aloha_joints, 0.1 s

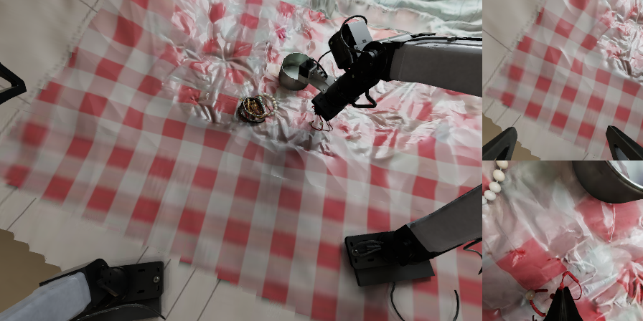R joints 13 107 70 -41 -1 -23, 368 -218 39, 19 7 -98, 58 -81 6, 1. L joints 13 76 98 -83 7 10, 275 355 315, 49 -1 -87, 2 -100 2, 92. Camera 64 58 554, 33 -8 -94, -11 -99 4
[0.233, 1.324, 1.716, -1.455, 0.131, 0.181, 1.00, 0.230, 1.863, 1.228, -0.718, -0.013, -0.398, 0.01]

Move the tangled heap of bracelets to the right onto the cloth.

[0.233, 1.324, 1.716, -1.455, 0.131, 0.181, 1.00, 0.228, 1.893, 1.242, -0.722, -0.014, -0.399, 0.00]
